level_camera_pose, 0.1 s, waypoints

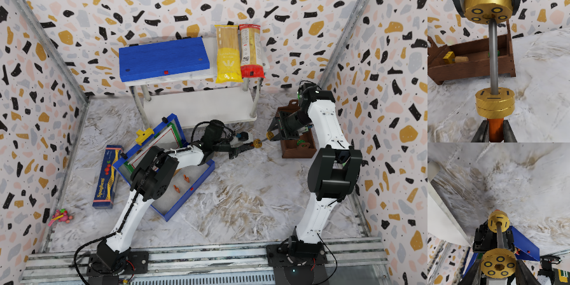R 217 784 524, -54 84 8, 17 20 -96, 36. L 151 877 535, 96 26 12, 7 20 -98, 15. Camera 949, 0 85 53, 100 0 0
R554696381446584508517520404036 L538719384596526512507520402015

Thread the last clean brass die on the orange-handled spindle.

R556694381445583507519521404000 L537720385595528514509518402000
